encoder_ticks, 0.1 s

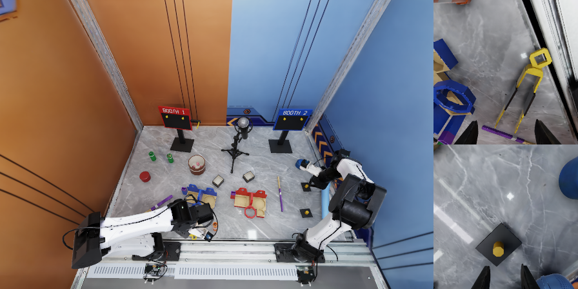R joints -30 101 69 -54 -13 -76, 305 -438 61, 19 15 -97, 73 -69 4, 31. L joints -69 65 43 -68 -15 51, 99 172 78, 24 9 -97, -85 50 -17, 56. Camera -122 41 892, 63 1 -78, 1 -100 -1
1706,3199,2837,1438,1901,1181,31,1267,2784,2532,1280,1879,2626,56

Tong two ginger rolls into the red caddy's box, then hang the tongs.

1707,3198,2831,1427,1897,1177,30,1251,2810,2507,1276,1866,2666,55
